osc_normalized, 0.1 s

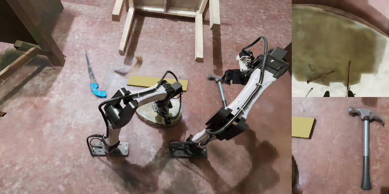R 281 -391 310, 49 1 -87, 1 -100 -1, 92. L 209 -62 76, 0 -1 -100, -27 96 -1, 16. Camera -162 40 915, 48 -1 -88, 2 -100 2

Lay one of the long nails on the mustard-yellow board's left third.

[0.000, 0.000, 0.000, 0.000, 0.000, 0.000, -1.00, 0.000, 0.000, 0.000, 0.004, 0.001, -0.009, 0.60]
